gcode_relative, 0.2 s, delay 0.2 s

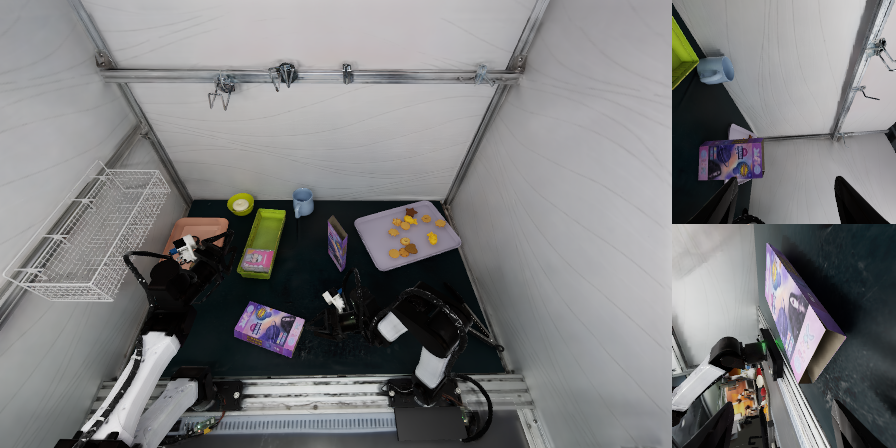R 162 6 70, -8 95 -30, 3 -30 -95, 67. L 317 225 305, 89 -44 -5, -1 -14 99, 70. Camera -125 -41 927, 63 -2 -78, -2 -100 1

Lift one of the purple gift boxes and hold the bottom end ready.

T1 G91 G1 X-2.4 Y11.3 Z-12.0 A-0.3 B1.9 C0.2 S66.2
T2 G91 G1 X0.0 Y0.0 Z0.0 A0.0 B0.0 C0.0 S70.5
